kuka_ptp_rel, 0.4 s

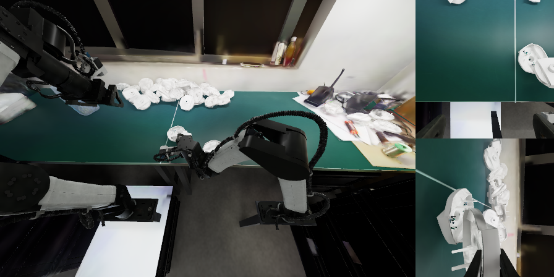R joints 67 121 58 48 35 -77, 295 136 106, 84 50 -20, 21 4 98, 19. L joints 13 78 98 -83 5 11, 282 357 302, 45 1 -89, 0 -100 -1, 91. Camera -71 -4 557, 62 1 -78, 2 -100 0

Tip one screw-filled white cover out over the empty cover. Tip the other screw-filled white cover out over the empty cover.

R: PTP_REL {A1 -6.22, A2 -9.12, A3 0.56, A4 -15.57, A5 -10.61, A6 13.64}
R: GRIP(15.4)
